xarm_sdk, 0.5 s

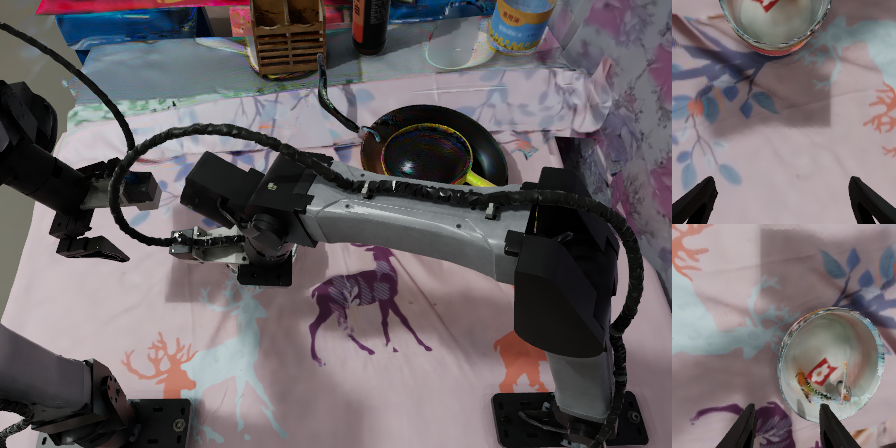R 199 113 114, 16 25 -95, 99 0 17, 46. L 257 306 122, -1 -41 -91, -100 3 0, 93. Camera -78 9 722, 49 -1 -87, -2 -100 0
right.set_servo_cartesian([199.4, 113.2, 114.1, 170.0, -14.4, 92.6])
right.set_gripper_position(416)
left.set_servo_cartesian([257.3, 306.5, 122.0, -179.8, -24.1, -92.0])
left.set_gripper_position(850)

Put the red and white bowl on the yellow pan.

right.set_servo_cartesian([200.6, 115.2, 108.9, 169.3, -14.1, 92.8])
right.set_gripper_position(407)
left.set_servo_cartesian([255.5, 307.7, 122.5, -180.1, -23.8, -92.1])
left.set_gripper_position(848)
